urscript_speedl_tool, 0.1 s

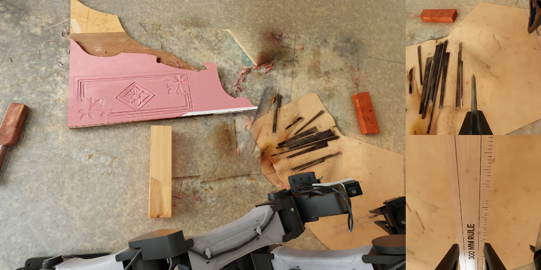R 619 652 -39, 2 100 0, 27 0 -96, 30. L 393 596 47, 71 63 32, 30 13 -94, 7. Camera 712, 13 95 29, 99 -14 0

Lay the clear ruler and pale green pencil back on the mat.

speedl(in_tool([0.004, -0.001, -0.002, 0.02, -0.01, -0.01]), a=5) # right
rq_move(212) # right
speedl(in_tool([-0.015, 0.033, 0.089, -0.08, 0.10, -0.10]), a=5) # left
rq_move(255) # left
